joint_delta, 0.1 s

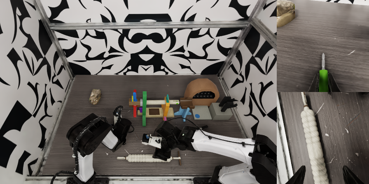R joints 56 81 47 -32 -11 -19, 148 -25 82, 6 45 -89, 98 -21 -3, 63. L joints -34 109 27 46 -38 -26, 356 180 13, 86 14 -49, 17 -99 1, 13. Camera -126 59 882, 63 0 -78, 0 -100 0

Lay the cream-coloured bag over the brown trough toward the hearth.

R519516485563482475499 L500500500500500500487
